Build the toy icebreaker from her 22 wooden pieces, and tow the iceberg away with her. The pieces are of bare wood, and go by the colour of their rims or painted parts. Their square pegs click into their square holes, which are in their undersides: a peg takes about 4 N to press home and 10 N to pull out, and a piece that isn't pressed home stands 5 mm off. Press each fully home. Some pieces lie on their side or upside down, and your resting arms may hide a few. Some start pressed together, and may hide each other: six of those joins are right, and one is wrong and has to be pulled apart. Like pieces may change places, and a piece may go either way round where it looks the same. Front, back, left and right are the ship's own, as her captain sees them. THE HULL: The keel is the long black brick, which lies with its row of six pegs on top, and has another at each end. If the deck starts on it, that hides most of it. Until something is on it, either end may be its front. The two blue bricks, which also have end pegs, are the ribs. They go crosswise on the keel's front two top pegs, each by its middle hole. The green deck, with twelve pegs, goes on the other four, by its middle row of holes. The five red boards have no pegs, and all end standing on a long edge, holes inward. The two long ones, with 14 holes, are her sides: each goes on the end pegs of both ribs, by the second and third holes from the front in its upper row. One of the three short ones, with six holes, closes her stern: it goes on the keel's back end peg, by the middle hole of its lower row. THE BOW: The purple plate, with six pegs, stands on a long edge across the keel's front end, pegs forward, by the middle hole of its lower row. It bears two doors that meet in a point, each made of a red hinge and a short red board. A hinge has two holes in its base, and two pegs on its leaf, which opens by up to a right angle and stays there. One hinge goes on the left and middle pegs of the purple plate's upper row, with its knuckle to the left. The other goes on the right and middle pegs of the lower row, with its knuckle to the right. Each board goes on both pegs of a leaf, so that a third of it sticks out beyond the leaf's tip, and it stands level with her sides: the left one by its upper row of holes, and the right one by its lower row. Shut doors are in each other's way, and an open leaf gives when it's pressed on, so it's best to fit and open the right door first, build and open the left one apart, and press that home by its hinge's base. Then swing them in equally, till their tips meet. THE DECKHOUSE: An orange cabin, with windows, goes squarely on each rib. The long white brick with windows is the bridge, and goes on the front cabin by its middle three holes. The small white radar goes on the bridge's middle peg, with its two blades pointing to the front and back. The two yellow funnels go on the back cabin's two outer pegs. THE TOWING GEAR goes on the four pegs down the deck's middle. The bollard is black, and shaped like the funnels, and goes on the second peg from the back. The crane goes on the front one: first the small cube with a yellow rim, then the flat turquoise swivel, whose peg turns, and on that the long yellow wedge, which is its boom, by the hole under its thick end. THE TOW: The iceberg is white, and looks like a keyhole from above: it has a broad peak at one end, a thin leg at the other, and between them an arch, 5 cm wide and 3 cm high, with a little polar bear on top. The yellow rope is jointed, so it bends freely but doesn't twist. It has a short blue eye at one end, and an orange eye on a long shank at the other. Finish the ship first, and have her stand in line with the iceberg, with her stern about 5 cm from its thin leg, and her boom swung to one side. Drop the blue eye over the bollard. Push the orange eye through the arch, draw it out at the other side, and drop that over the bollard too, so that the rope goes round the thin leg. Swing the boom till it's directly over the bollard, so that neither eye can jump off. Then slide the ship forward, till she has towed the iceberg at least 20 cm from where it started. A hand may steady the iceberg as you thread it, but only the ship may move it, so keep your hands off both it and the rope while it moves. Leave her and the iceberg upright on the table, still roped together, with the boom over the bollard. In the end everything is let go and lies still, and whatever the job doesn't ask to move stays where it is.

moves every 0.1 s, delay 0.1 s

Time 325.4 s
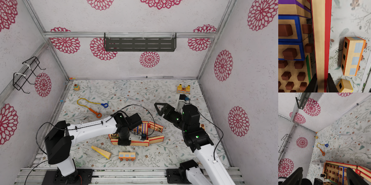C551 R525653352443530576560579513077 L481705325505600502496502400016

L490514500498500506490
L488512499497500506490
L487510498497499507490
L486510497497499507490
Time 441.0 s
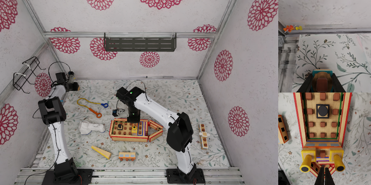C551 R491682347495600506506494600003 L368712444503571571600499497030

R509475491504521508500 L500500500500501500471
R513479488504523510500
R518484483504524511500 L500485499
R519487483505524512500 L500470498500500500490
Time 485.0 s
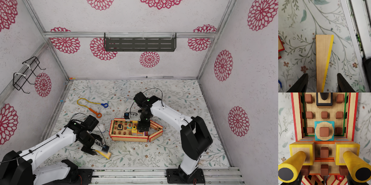C551 R500696346475597502506500600077 L440710314525596490465500406050

hold
hold
R501500499500500500516 L502508499
R501500499500500500516 L504515499499500501500
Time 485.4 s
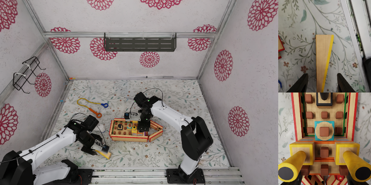C551 R500696346474597502506500600077 L440710314525596491465500406050

R501500499499500500514 L505520498
R507502495498500497500 L504520498
R509504493497500495500 L503517500
R509504494497500495500 L503515502
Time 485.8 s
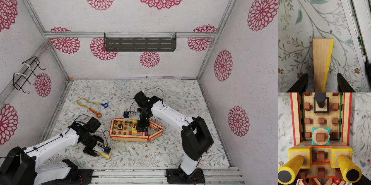C551 R497695348470595504506498600091 L441714313524596489465498407050

R508504494497500496500 L502514501
R507503496498500496500 L501514500
R505502498499500497500 L501513500
R504502499 L501514500
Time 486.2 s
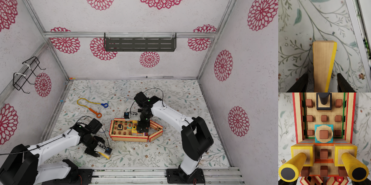C551 R499696346472596502505500600091 L442717313525596490465499406050

R502502501 L501511499
L500509499
L499506500
L498505499
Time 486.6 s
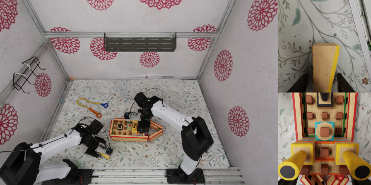C551 R500696346474596502505500600091 L443719313525596490465500406050

L497505498
L497505498
L497505498
L498503499
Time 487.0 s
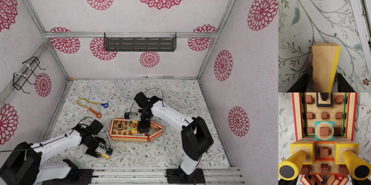C551 R500696346474596502505500600091 L443720313524596490465499406050

hold
hold
hold
L500500500500500500460
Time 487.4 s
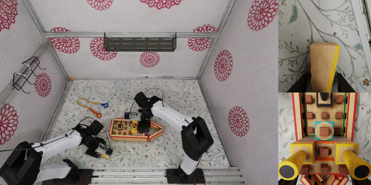C551 R500696346474596502505500600091 L443720313524597490465499406050

L500500500500500500460
L500500500500500500469
L500500500500500500476
L500500500500500500476
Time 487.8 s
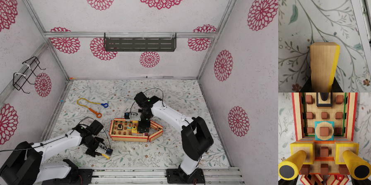C551 R500696346474596502505500600091 L443720313524597490465499406025

L500500500500500500476
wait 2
R502493499
R504486499
R505478500 L500486500
R505472500500500500500 L500471500
R507469497500507501500 L507460507498493497490
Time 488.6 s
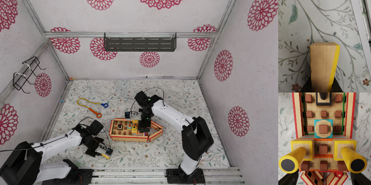C551 R500694347474597502506500600091 L442719313523597489465498406025

R511470493498515503500 L515455515498487494490
R511475491498515503500 L514467511496487495490
R512472490498519504500 L516474510493484494490
R513472488497522505500 L520477513492481492490
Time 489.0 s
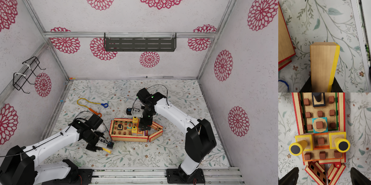C551 R503687347473596504517500599091 L446708317527596493475500403025

R515472486496526506480 L525474519492478490490
R517472485496528507480 L529470524492476488490
R516473483495529508489 L530468525492476487490
R515475483494529509500 L530468526491476486490
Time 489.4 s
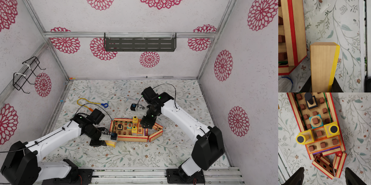C551 R508680344469595510540503592072 L453702324535593493496494400025

R514477483493529509500 L529468526491476486490
R514478482493529509500 L529467526490476485490
R511479485493529510500 L529467526490477485490
R509480488493529510500 L529467527490477485490
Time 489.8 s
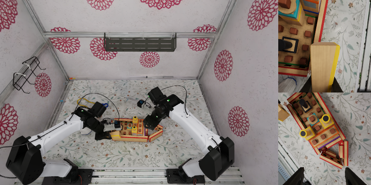C551 R512675340466593514562511577072 L459695331545589494518484403025

R504481495493528511500 L530469529490478484490
R500482500493528511500 L530470530489478484490
R498482504493528512500 L529470531489479483490
R496479507494528512500 L529469532489479483490
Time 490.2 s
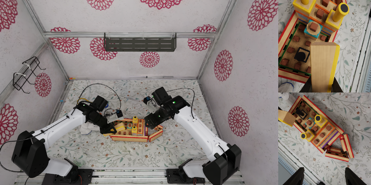C551 R514672340464592517577520560072 L465691337553584495535473410025

R489476516496528514500 L529469533489480483490
R482474526497528515500 L529470534489480483490
R476475532497528515500 L528472534488481482490
R474479536496527515500 L527473534488482482490
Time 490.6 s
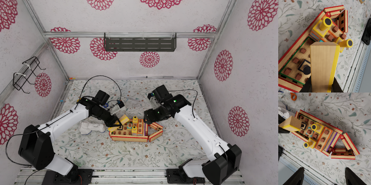C551 R512668343461590520588530537072 L472686345563578497549458424025

R474480535496527516500 L526473534487483482490
R474479535496527516500 L526472535487483482490
R474477536496526517500 L525471535487484482490
R474477537496526517500 L524471534487485482490
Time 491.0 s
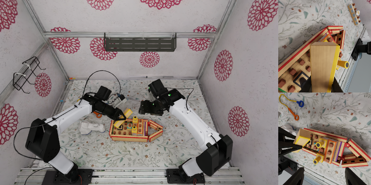C551 R505666354457587525590543508072 L478683355572569498557439445025

R474479537496526518500 L523470534487486482490
R475480534496524517500 L521471532488487483490
R480481526498519514500 L517474526491491485490
R482486521500513511500 L512477518496495488490
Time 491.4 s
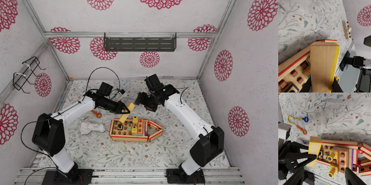C551 R499665364453583529584552485072 L483680362579561499557426464025

R484490517502509509500 L508479513500498491490
R484493516502507507500 L506481510503500493490
R484495514503505506500 L505482510505501493490
R485495511503504505500 L505483510505501494490
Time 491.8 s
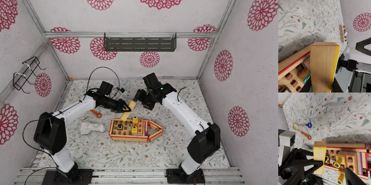C551 R497666367452582531580556477072 L484679363581559499556423469025

R486494510504503505500 L505483510505501494490
R486495509503502504500 L504486509505501495490
R487497508503502504500 L502491505503501497490
R487499507502502503500 L501497502
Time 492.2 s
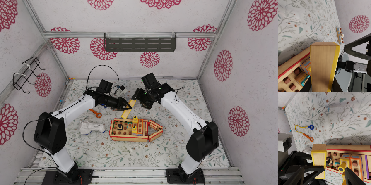C551 R494667369451581532578558475072 L485675365584555501552422466025

R489496506503501503500
R491495504503501503500
R492494503503501502500
R493494503503501502500
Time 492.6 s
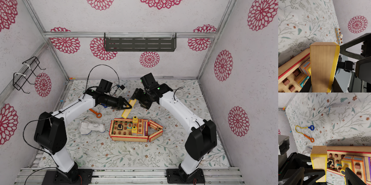C551 R493667370450580533577558475072 L485675365584554501551421466025

R493494502502501502500
R494494502502501502500
R495495502
R497496502
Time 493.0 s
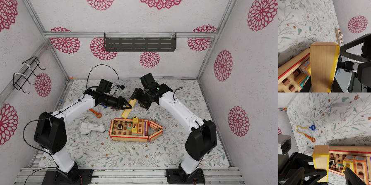C551 R492667370449579533577559475072 L485675365584554501551421465025

R499497503
R500497502
R500498501
hold
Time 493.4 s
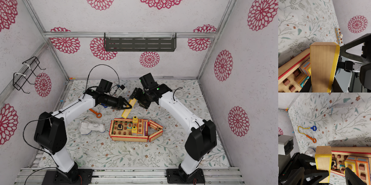C551 R492667371449579534576560475072 L485675366584554501551421465025

hold
hold
R500498500
hold
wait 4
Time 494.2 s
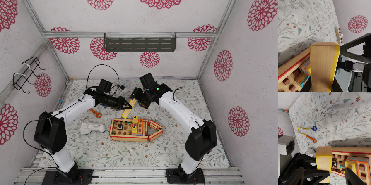C551 R492666371449579535576560475072 L485675365584554500551421465025

hold
R497505502
R495508504
R494509504499500501500
R494511505
R494511505
R494511504
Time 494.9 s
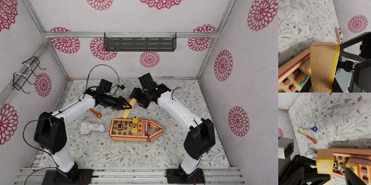C551 R490668372448578535576561476072 L485675365584554500551421465025

R494513503
R494514502
R494515502
R496514501
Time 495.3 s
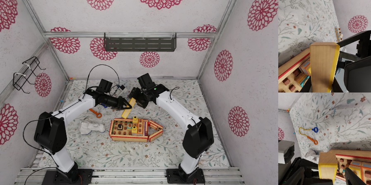C551 R488669374448577535575562476072 L485675365584554500551421465025

R499513500
R501512499
R501511499
R501511499
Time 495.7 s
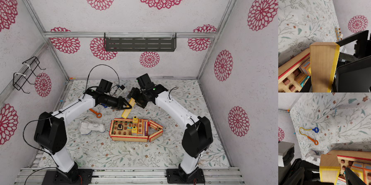C551 R487669374447577535575562476072 L485675365584554500551421465025

R501511498
R501510498
R501507499
R500502500
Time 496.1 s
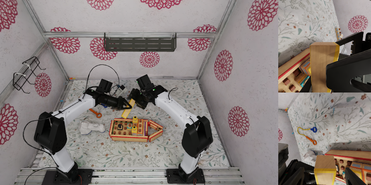C551 R488672374448578534575561475072 L485675365584555500551421465025

hold
R500499500501500500460
R500499500501500500460
R500500500500500500460
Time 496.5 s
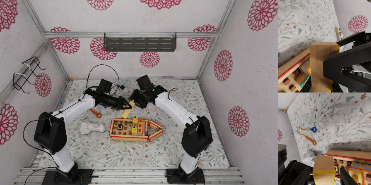C551 R488672374448578534575561475043 L485675365584555500551421465025

R500499500500500500467
R501499499500500500469
R501499499500500500470
R501499499500500500470
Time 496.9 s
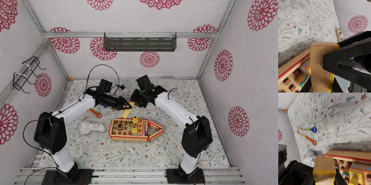C551 R487672374448578535575561475031 L485675365584555500551422465025

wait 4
L500499500500500500516
L500499500500500500516
L500500500500500500514
hold
hold
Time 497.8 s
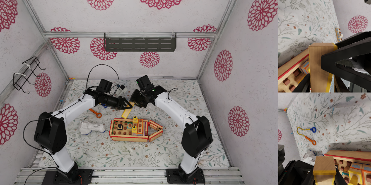C551 R488673374448579534575561475031 L485675366584554501551422465039

R500498500
hold
R500498500
R500498500
hold
R500498500 L491495500
R500498500 L481489500
L473483500
L470478498
L469485501507503504500
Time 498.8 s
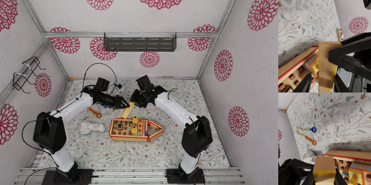C551 R488673374448578534575561475031 L480674367583555501552422467039

L465494506513504509500
L465500508518506513500
L463506510520507516500
R494495493497498494490 L461511512520509518522
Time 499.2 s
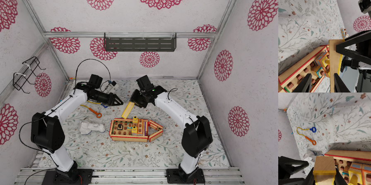C551 R488673374448579534575561475031 L470672371579561506557430457039

R489492486493495489490 L460513514520510519522
R485492480491493485490 L462520518518511520511
R486505476488492482490 L465529520515512520500
R497521477487494481490 L473527515511510517500
